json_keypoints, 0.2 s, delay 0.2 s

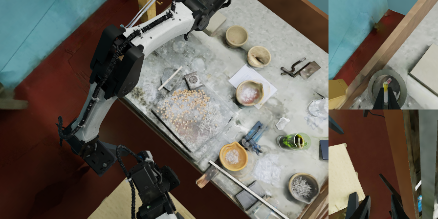R 121 -23 -7, 37 11 -92, 92 -19 34, 31. L 562 310 99, 41 58 -70, 64 -73 -23, 6. Camera 145 21 740, 17 14 -97, 69 -72 2
{"right": {"points": [76.6, -35.7, 103.7, 97.4, -17.8, -15.9, 143.9, -27.6, 1.5]}, "left": {"points": [513.5, 239.9, 183.2, 570.6, 300.3, 95.7, 554.1, 319.0, 101.6]}}

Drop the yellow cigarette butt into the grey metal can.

{"right": {"points": [76.4, -35.8, 103.5, 97.1, -17.8, -16.0, 144.0, -27.7, 1.5]}, "left": {"points": [518.0, 242.9, 178.6, 568.7, 311.2, 93.3, 555.9, 325.4, 99.4]}}
